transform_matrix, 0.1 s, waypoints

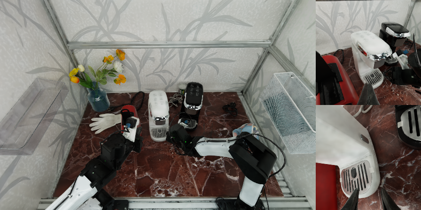R 353 -5 60, 68 31 -66, -14 -84 -53, 32. L 262 147 262, 87 -40 -27, -42 -91 -1, 0. Camera -108 63 861, 65 1 -76, 0 -100 -1
right matrix: 0.718 -0.139 0.682 0.353 -0.455 -0.835 0.308 -0.005 0.527 -0.532 -0.663 0.060; gripper: 0.032
left matrix: 0.243 -0.420 0.874 0.262 -0.122 -0.907 -0.402 0.147 0.962 -0.009 -0.272 0.262; gripper: 0.000

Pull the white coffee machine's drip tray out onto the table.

right matrix: 0.715 -0.126 0.688 0.355 -0.452 -0.833 0.318 -0.003 0.533 -0.538 -0.652 0.062
left matrix: 0.251 -0.416 0.874 0.262 -0.123 -0.909 -0.398 0.147 0.960 -0.008 -0.280 0.262
